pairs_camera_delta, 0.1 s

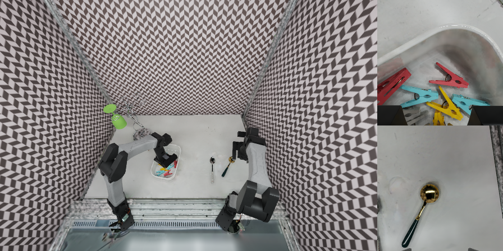R 311 213 785, 9 39 91, 98 11 -15, 74. L -174 260 892, 21 83 52, -67 51 -54, 23. Camera 881, -2 -64 -77

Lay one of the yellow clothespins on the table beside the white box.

R: position x=+0 y=+0 z=+0 rotation rx=+0.0 ry=-0.1 rz=+0.1 | L: position x=+0 y=+5 z=+7 rotation rx=-0.3 ry=-0.3 rz=+0.4 grip=-1
